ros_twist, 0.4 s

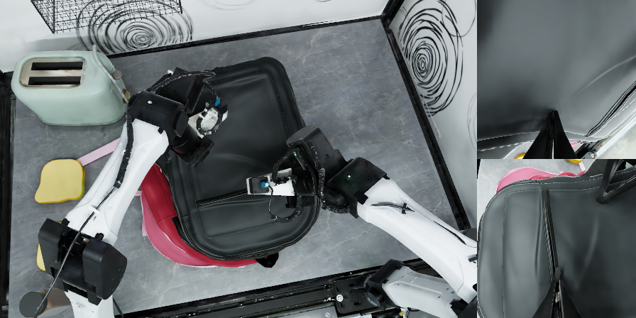R 262 -109 134, 25 45 -85, 97 -7 25, 7. L 363 44 144, 2 -23 -97, -78 -62 13, 0. Camera 76 8 894, 32 -6 -95, -18 -98 0

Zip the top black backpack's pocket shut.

right_twist: {linear: {x: 0.004, y: -0.056, z: 0.001}, angular: {x: 0.01, y: 0.00, z: 0.00}}
right_gripper: {position: 0.000}
left_twist: {linear: {x: -0.001, y: -0.001, z: 0.000}, angular: {x: 0.00, y: 0.00, z: 0.00}}
left_gripper: {position: 0.000}
